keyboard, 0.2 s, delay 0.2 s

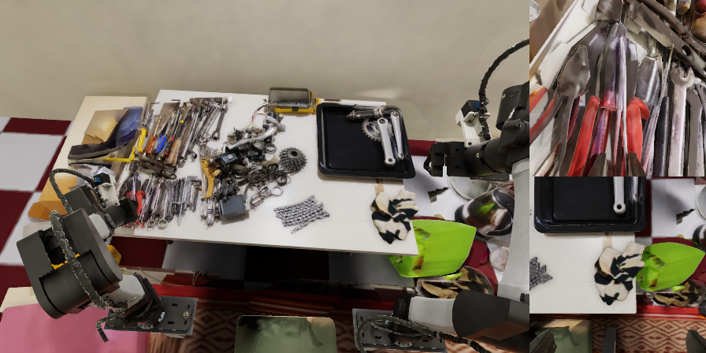R 391 537 373, 2 89 45, 100 1 -7, 93. L -376 811 423, 8 70 71, 93 -31 21, 17. Camera 842, 1 84 54, 100 -1 0

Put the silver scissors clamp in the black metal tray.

L> d1 i1 x17
